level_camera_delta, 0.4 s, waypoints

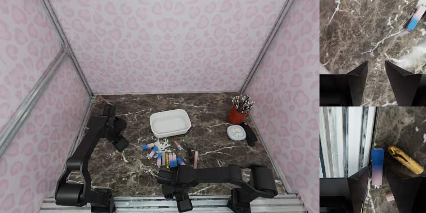R 92 865 175, 0 100 -1, -18 1 98, 32. L -234 753 405, 1 97 25, 72 17 -67, 32. Camera 884, 0 77 64, 100 0 0

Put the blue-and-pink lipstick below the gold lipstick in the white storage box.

R500501500500500500468 L500500500500500500499
